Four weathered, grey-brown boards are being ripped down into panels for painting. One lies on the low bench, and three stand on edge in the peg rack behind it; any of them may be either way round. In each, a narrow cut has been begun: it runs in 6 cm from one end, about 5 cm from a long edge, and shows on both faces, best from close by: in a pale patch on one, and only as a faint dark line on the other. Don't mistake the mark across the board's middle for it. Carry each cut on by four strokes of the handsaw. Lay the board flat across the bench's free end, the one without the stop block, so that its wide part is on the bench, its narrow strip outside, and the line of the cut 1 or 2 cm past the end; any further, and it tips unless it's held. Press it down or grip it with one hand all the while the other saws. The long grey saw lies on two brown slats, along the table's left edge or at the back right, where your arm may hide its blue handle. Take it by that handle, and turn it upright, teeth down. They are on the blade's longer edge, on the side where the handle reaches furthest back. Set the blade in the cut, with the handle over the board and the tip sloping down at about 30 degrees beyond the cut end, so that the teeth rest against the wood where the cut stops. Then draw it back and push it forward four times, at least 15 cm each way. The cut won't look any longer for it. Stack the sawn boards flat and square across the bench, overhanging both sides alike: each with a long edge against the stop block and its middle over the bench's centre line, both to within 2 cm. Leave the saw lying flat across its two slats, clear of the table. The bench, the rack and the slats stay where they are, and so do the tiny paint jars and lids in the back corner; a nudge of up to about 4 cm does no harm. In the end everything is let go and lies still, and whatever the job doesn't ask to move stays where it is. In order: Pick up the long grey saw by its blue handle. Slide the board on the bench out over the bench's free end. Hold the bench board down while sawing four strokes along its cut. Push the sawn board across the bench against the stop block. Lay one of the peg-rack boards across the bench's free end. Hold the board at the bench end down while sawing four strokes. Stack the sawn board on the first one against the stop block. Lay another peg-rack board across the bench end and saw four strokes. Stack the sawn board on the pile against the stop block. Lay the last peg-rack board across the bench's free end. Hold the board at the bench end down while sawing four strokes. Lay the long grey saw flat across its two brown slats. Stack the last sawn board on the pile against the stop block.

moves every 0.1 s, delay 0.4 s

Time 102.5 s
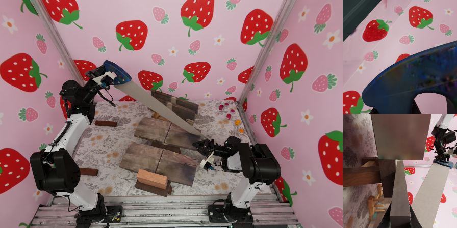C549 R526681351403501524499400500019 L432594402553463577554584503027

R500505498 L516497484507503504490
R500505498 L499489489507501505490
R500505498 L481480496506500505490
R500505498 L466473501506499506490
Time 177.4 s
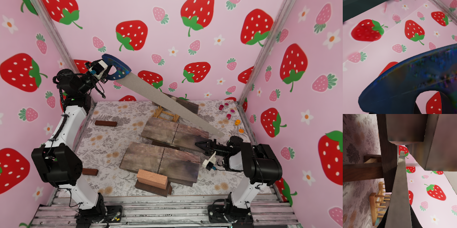C549 R529682352403501524499400500019 L432588405564469570564572473027

R496475481507492500490 L464473491505486487490
R497482486504494500490 L476471489507490492490
R499483494506496499490 L482474490507492494490
R500481501509498499490 L483478491506492495490
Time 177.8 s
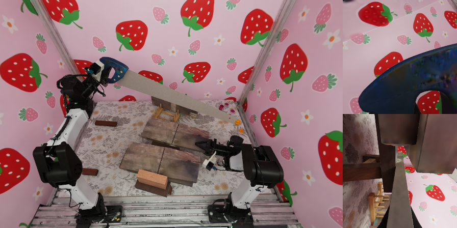C549 R529680351403501524499400498019 L426594408554467577577556470027

R500480504511499499490 L483479492506492495490
R500480505512499499490 L485481493505493496490
R500478506513499499490 L488487495504495497490
R500479506513499499490 L493494499502497498490
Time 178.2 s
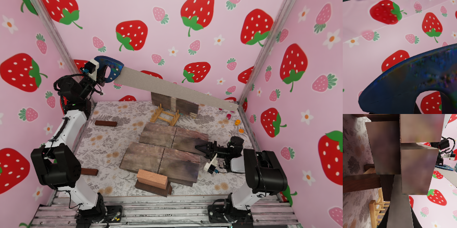C549 R528680346402501518500400503019 L422592408549464580581552474027

R500482505511499499490 L497500502
R500489502507499499490 L499504503
R500495501503500500490 L501504503
L501504503
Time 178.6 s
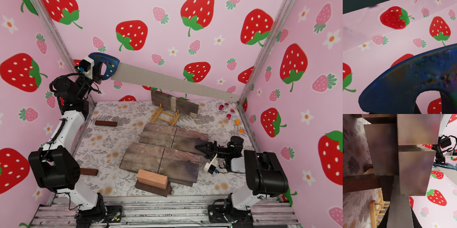C549 R528678346402501518500400501019 L419586405543458580584551481027

L501504502
R500502502 L501504503
R500504502 L501504502
R500505502 L501504502
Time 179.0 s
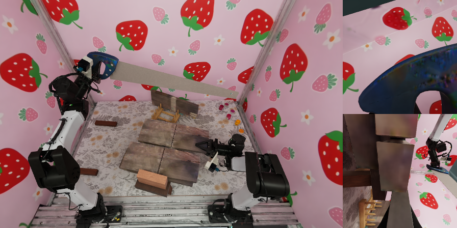C549 R528674347401500517499400493019 L418586405542457580585550483027

R500505501 L501504502
R500504501 L501504502
R500503501 L501504502
R500503500 L501503502
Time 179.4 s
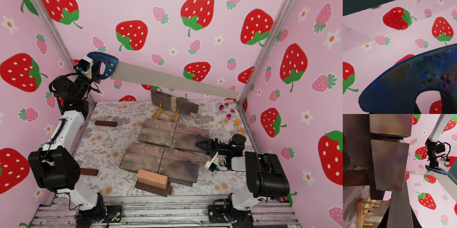C549 R528674347401499516499400491019 L418586405542457580585550483027

R500502500 L501503502
L501503502
L501503502
L501503502
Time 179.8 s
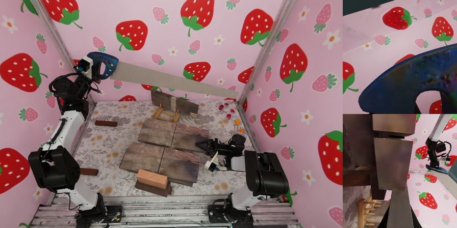C549 R528674347401500517499400492019 L418586405542457580585550482027

L501503502
L501502502
L501503502
L501502502
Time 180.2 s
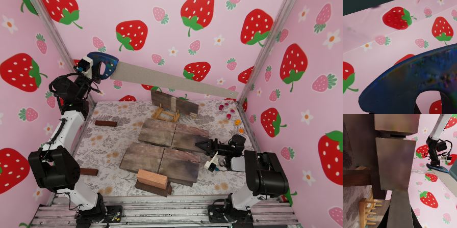C549 R528675347402500518499400493019 L418586405542457580585550482027

hold
hold
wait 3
R500505500499500500490
R500511500497501500490
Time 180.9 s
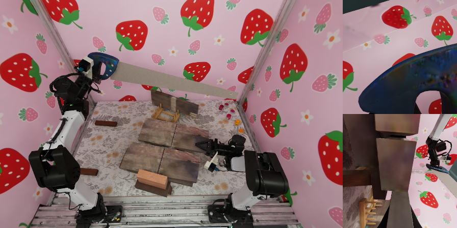C549 R528675347402500518499400494019 L418587406542458580585550482027

R500516500496502500490
R500519501495502500490
R500518502496502500490 L500498499
R500517502497502500490 L500498499
R500511501
R500506500 L500498499
R500505501
